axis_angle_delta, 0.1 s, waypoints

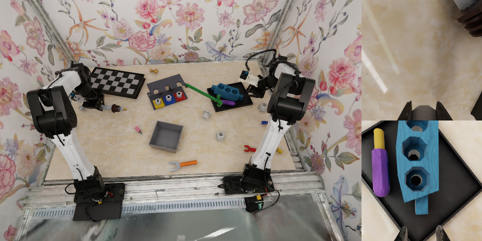R 439 -391 75, 33 42 -85, 87 -48 10, 31. L 404 349 66, 10 -10 -99, 97 -23 12, 27. Camera -183 -39 834, 53 0 -85, -5 -100 -3

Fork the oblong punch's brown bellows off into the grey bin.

right position: -0.2 0.1 0.1; rotation: -0.66 0.71 -0.25 0.2; gripper: 3.2
left position: 0.0 0.0 0.0; gripper: 0.0
